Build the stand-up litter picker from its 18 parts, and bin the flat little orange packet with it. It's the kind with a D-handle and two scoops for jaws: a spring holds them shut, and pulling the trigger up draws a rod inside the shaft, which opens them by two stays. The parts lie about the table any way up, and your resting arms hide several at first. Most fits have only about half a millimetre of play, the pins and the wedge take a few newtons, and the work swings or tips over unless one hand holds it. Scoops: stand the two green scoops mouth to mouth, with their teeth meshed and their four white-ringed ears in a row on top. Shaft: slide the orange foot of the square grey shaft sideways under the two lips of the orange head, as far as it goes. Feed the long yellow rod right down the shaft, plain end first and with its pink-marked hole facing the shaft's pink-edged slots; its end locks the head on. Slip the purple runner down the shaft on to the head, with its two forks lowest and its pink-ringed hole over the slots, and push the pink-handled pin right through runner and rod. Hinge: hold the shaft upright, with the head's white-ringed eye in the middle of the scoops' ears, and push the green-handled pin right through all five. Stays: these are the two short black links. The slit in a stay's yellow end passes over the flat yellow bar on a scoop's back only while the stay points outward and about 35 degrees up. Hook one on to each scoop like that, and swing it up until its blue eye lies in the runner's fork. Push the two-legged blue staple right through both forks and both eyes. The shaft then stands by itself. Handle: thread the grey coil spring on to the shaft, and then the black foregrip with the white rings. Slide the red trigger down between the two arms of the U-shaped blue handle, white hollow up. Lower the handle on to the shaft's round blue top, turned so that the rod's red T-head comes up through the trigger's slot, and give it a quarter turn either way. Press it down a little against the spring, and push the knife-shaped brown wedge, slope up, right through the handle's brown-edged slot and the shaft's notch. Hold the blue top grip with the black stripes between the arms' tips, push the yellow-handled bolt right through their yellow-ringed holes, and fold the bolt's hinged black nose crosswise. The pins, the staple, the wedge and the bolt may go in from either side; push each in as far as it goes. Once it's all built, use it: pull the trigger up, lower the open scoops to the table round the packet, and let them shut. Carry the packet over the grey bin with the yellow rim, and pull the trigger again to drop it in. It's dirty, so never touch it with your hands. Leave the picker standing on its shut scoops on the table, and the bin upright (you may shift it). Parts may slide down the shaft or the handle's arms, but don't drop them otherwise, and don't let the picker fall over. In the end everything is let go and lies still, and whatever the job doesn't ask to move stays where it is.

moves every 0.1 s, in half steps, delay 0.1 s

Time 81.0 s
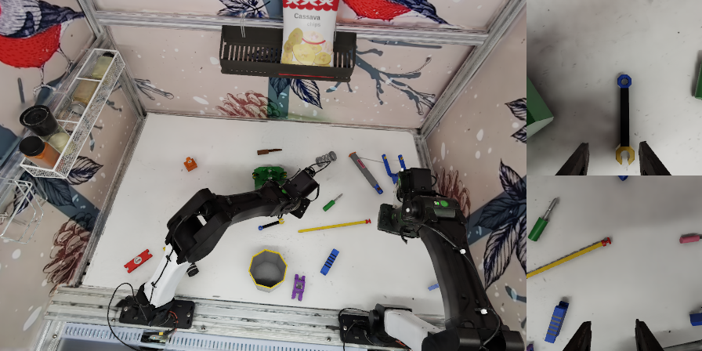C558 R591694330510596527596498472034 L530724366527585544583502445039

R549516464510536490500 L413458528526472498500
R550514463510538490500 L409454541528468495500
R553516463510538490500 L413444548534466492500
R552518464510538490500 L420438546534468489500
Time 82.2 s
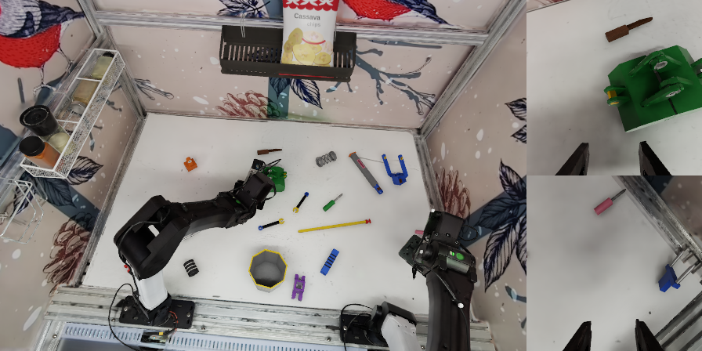C558 R611704309532591526568497427034 L490716376504565575597515482039

R549516461509534489500 L420452538534468492500
R550516460509534489500 L417458541534464492500
R555518456510536487500 L414460544536462491500
R547516463509530489500 L427462537531466492500
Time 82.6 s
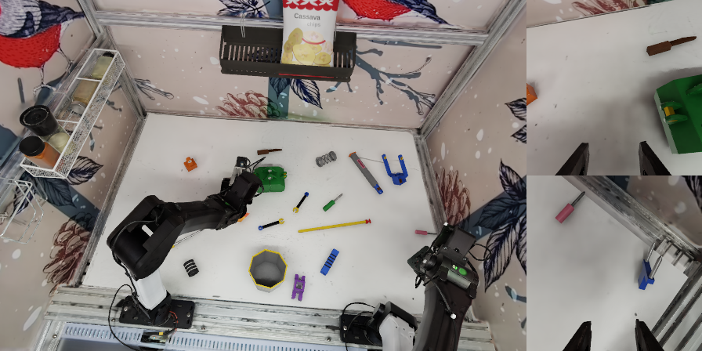C558 R618707301540589521551498414034 L478715381492556582599516498039

R546516464509528489500 L423470538531464492500
R549516464509528489500 L419480537531462492500
R543514470507522490500 L427488531526466492500
R529506486506510492500 L420496530526462495500
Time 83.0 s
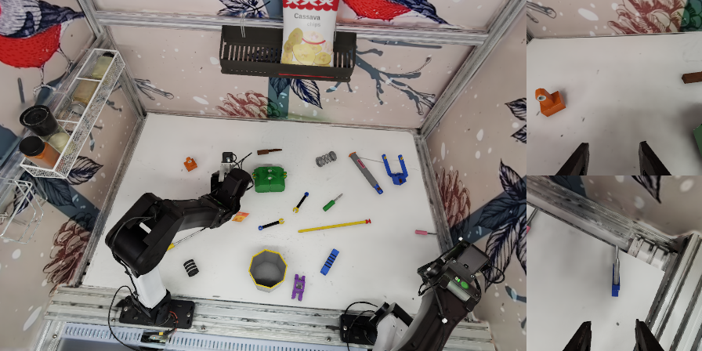C558 R625711292546588515533499405034 L467713387480547586598513515039

R517496503504500493500 L417494532527460493500
R511496509504496493500 L429492527524466493500
R507498507503496494500 L423494524524464493500
R506498506 L427490523526466495500
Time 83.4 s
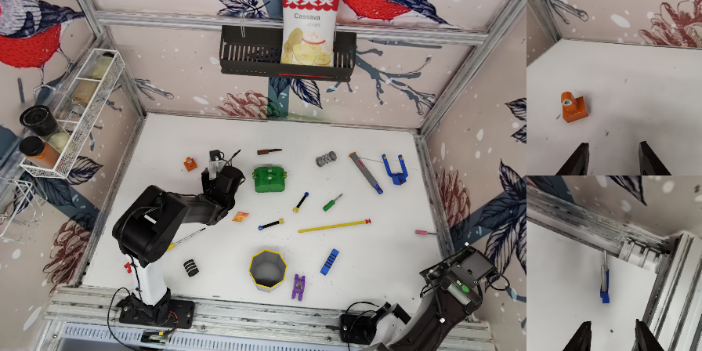C558 R626710293547587516532500405034 L458714391468539586595510531039

R506500503 L429494521524466496500
R506500503 L443492516518474496500
R503500503 L453488512518476496500
L460482513520480495500
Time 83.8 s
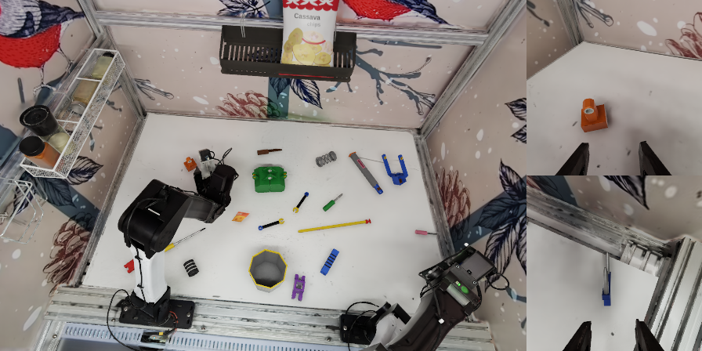C558 R627710293549586517534500406034 L450716394458534584590508542039

L460486513517480495500
L463488513516482496500
L467484512516482496500
L473484512516484496500
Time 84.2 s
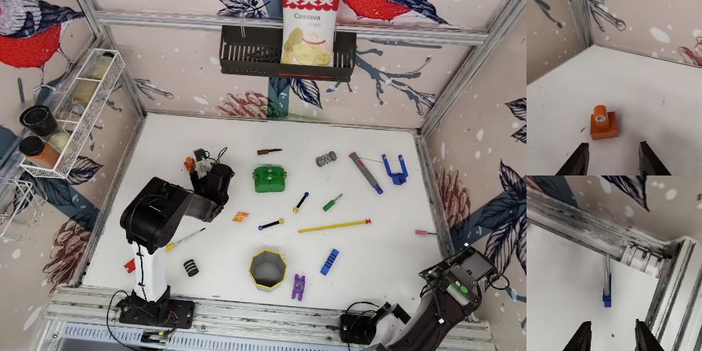C558 R627710293549586518534500406034 L446716395453531583588506548039

L473484512514484495500
L471484511514484495500
L474484508513486496500
L480486505510488496500
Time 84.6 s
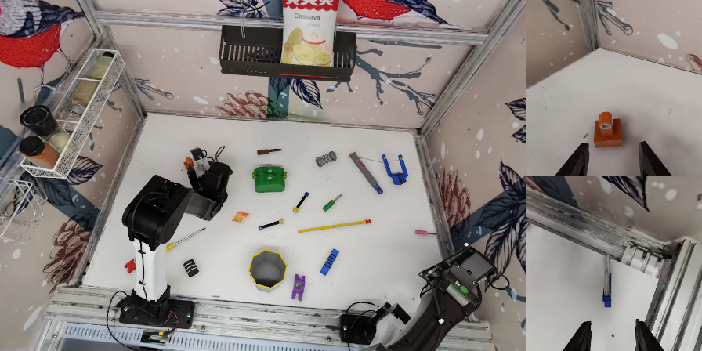C558 R627710293549586518534500406034 L443716397450529582586503551039

L484488504509492497500
L487488504509492497500
L489488503509492497500
L489490503507492499500
